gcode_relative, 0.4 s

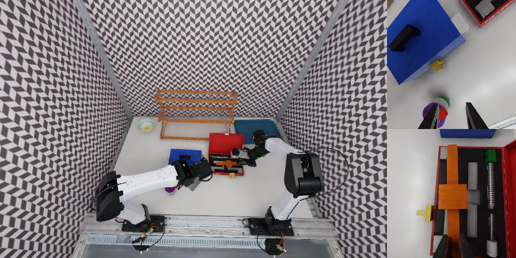R 301 -188 84, -2 57 -82, 100 2 -2, 14. L 185 84 147, 43 1 -90, -58 -76 -29, 33. Camera -139 46 908, 64 3 -77, 3 -100 -1

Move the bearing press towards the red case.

T1 G91 G1 X12.2 Y2.0 Z-21.5 A0.0 B0.0 C-0.9 S0.0
T2 G91 G1 X-0.9 Y71.2 Z6.0 A-3.2 B16.0 C-17.2 S32.4
